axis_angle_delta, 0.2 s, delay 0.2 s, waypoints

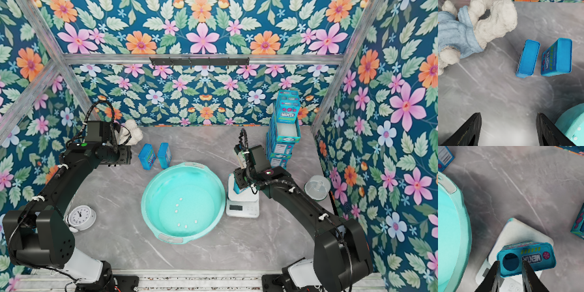R 350 -150 163, 56 26 -78, 42 -91 0, 25. L 415 306 195, 57 0 -82, 0 -100 0, 61. Camera -112 -61 905, 63 -1 -78, -1 -100 0

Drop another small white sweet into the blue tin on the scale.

right position: -0.3 1.1 0.5; rotation: -0.13 0.56 -0.82 0.6; gripper: 2.6
left position: 0.0 0.0 0.0; rotation: -0.16 -0.67 0.72 0.1; gripper: 6.0
